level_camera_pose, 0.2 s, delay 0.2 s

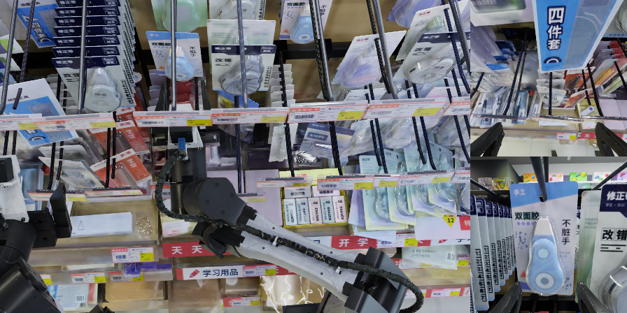R -79 750 403, -6 -30 95, 100 0 6, 57. L -311 802 253, -7 56 83, 100 1 8, 93. Camera 1213, 0 93 36, 100 0 0
R480688351494470595600500506057 L422701313493556583600501508093

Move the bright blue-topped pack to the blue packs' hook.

R479688351492470595600499508056
